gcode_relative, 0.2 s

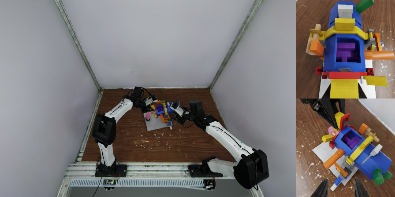R 308 -112 205, 50 62 -60, 83 -55 11, 41. L 391 36 162, 16 -69 -70, -97 -24 1, 28. Camera -130 49 910, 64 2 -77, 0 -100 -2

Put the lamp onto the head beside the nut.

T1 G91 G1 X0.0 Y0.0 Z0.0 A0.0 B0.0 C0.0 S40.8
T2 G91 G1 X0.6 Y0.1 Z-4.5 A0.0 B0.0 C0.0 S14.6
